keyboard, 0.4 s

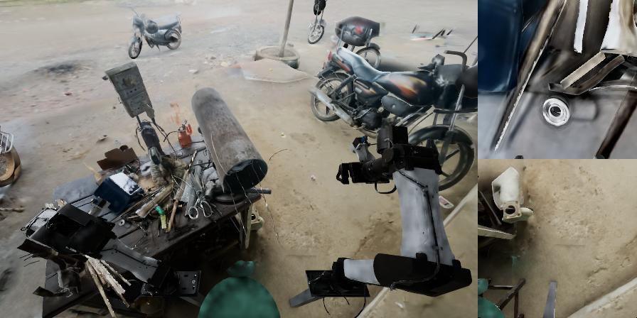R 389 548 395, -3 90 44, 100 2 3, 95. L -567 776 329, 23 83 51, 91 0 -42, 44. Camera 850, -1 75 66, 100 2 0

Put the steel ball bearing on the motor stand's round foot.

L> d6 f31 w14 i4 l2
